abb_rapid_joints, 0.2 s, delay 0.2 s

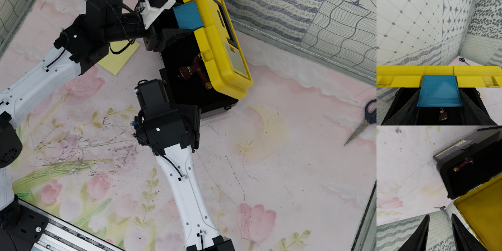R joints 43 121 126 -83 28 -66, 377 -54 213, 45 -21 -87, 87 33 37, 40. L joints -14 118 106 -6 32 10, 566 71 294, 64 -72 -26, -75 -67 2, 64. Camera 132 -153 1199, 23 11 -97, 42 -91 0
T_ROB_R: MoveAbsJ [43.3,120.9,125.9,-82.7,27.6,-66.4], vmax, fine, tool0;
T_ROB_R: g_MoveTo 39.6;
T_ROB_L: MoveAbsJ [-14.4,117.5,105.9,-6.0,31.9,10.3], vmax, fine, tool0;
T_ROB_L: g_MoveTo 64.2;

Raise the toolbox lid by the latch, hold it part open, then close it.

T_ROB_R: MoveAbsJ [43.8,120.9,124.7,-86.4,29.1,-67.9], vmax, fine, tool0;
T_ROB_R: g_MoveTo 40.4;
T_ROB_L: MoveAbsJ [-9.6,109.1,78.2,18.0,38.1,9.0], vmax, fine, tool0;
T_ROB_L: g_MoveTo 23.7;
